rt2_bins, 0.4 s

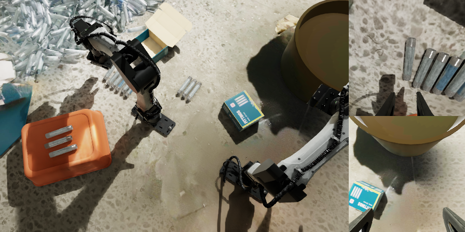R 279 -277 309, 50 -2 -87, 0 -100 2, 94. L 50 520 94, 2 18 -98, 27 -95 -17, 30. Camera -217 -36 983, 27 19 -95, 58 -82 0

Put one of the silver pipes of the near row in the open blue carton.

0 128 128 128 128 128 128 0 128 128 105 112 131 127 174
